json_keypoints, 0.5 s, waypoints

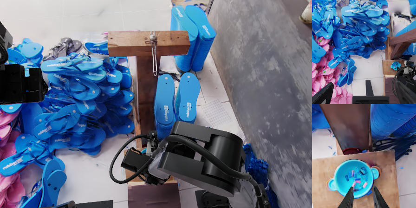R 195 -5 154, 42 -7 -90, -8 -100 4, 28. L 271 285 579, 45 0 -89, 1 -100 1, 92. Camera 23 41 951, 46 -9 -88, -10 -99 5
{"right": {"points": [144.1, 3.6, 262.4, 196.8, 18.7, 153.1, 192.8, -28.9, 155.0]}, "left": {"points": [216.6, 285.0, 686.6, 271.5, 229.3, 579.8, 269.9, 340.9, 579.1]}}

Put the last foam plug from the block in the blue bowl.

{"right": {"points": [128.6, -26.3, 267.2, 160.3, 6.6, 153.6, 175.0, -39.5, 154.7]}, "left": {"points": [216.5, 285.0, 686.6, 271.5, 229.2, 579.9, 269.9, 341.0, 579.2]}}
